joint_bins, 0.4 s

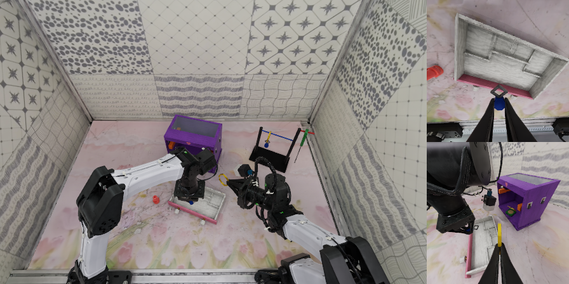R joints 17 67 18 29 -34 -7, 284 -123 156, 59 76 -29, 77 -63 -9, 4. L joints -48 117 93 -67 0 -44, 256 18 85, -2 0 -100, -7 -100 1, 17. Camera -117 -56 884, 63 -1 -78, -1 -100 1

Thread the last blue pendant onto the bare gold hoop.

141 218 142 218 107 135 0 148 113 127 111 133 131 34
